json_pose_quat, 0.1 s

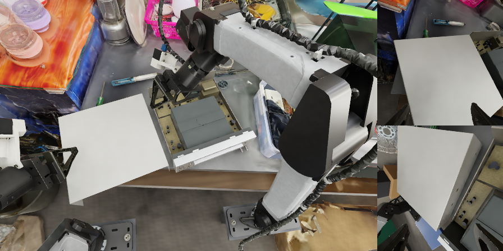R 307 16 166, -19 60 -78, 46 -65 -61, 84. L 193 267 159, 70 -31 -65, -8 -93 36, 78. Camera 32 13 585, 43 -11 -89, -12 -99 6
{"right": {"position": [0.307, 0.016, 0.166], "rotation": [0.334, -0.908, -0.254, 0.009], "gripper": 0.084}, "left": {"position": [0.193, 0.267, 0.159], "rotation": [0.184, 0.907, 0.035, 0.377], "gripper": 0.078}}

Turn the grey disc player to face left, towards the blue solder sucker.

{"right": {"position": [0.355, -0.017, 0.156], "rotation": [0.270, -0.907, -0.319, -0.050], "gripper": 0.079}, "left": {"position": [0.188, 0.263, 0.158], "rotation": [0.172, 0.923, 0.087, 0.332]}}
